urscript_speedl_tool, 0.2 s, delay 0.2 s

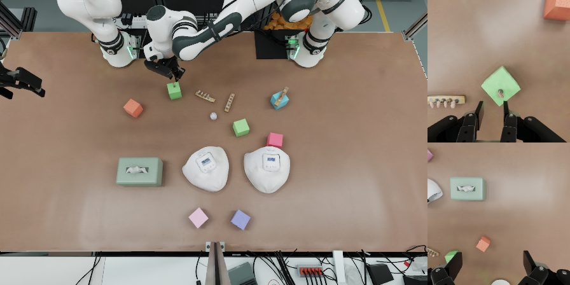R -517 550 327, 4 100 3, -100 4 -4, 89. L -192 929 650, 0 100 -3, -89 1 46, 32. Camera 1065, 0 95 32, 100 0 0

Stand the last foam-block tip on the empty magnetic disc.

speedl(in_tool([0.000, 0.000, 0.000, 0.00, 0.00, 0.00]), a=5) # right
rq_move(1) # right
speedl(in_tool([0.002, 0.003, 0.001, 0.00, 0.02, 0.06]), a=5) # left
rq_move(163) # left
